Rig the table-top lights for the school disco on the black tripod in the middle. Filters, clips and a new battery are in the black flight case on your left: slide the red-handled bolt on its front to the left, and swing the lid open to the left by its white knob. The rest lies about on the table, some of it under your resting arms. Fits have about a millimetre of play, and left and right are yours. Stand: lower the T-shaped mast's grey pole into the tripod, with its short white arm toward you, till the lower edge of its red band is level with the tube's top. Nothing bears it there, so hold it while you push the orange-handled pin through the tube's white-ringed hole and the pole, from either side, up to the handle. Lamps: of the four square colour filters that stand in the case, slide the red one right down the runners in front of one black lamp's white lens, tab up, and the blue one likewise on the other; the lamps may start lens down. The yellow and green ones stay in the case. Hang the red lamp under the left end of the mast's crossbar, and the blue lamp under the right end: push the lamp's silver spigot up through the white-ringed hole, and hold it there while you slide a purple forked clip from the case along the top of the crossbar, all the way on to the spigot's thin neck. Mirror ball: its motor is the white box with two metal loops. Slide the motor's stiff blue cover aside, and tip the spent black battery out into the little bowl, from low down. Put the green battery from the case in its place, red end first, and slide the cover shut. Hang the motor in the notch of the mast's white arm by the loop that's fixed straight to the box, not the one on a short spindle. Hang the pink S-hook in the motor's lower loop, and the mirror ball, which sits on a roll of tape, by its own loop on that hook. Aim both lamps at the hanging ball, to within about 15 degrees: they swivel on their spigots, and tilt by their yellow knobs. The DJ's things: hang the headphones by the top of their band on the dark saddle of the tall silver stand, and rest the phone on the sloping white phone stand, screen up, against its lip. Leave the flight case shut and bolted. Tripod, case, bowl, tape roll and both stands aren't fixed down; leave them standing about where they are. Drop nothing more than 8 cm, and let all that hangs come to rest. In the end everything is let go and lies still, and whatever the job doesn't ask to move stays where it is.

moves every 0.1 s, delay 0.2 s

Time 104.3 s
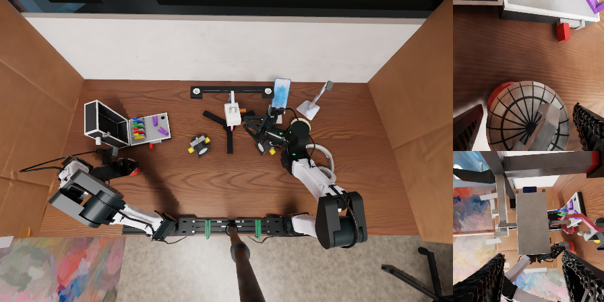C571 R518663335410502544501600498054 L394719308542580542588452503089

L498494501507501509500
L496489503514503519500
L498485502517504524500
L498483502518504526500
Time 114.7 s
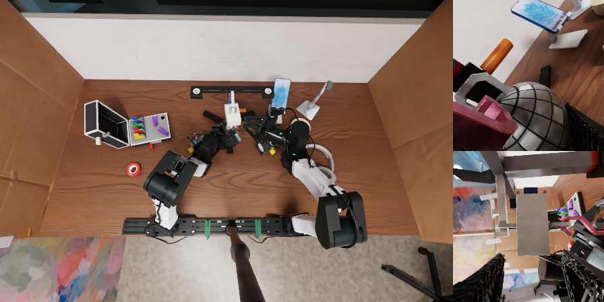C571 R518663335410502544501600498054 L508703350557524579553563443070

hold
hold
hold
hold
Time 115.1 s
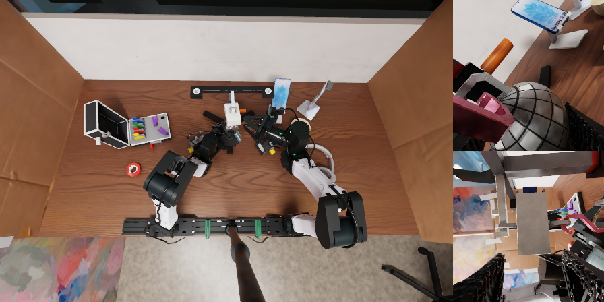C571 R518663335410502544501600498054 L508703350557524579553563443070

hold
hold
hold
hold
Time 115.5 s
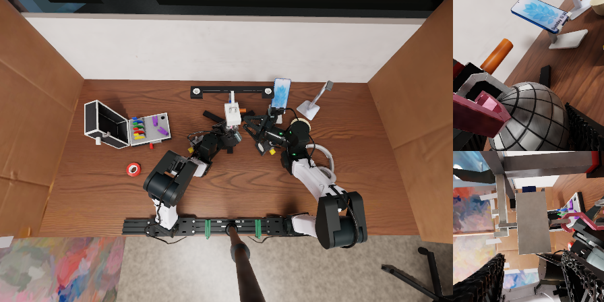C571 R518663335410502544501600498054 L508703350557524579553563443070

hold
hold
hold
hold
hold
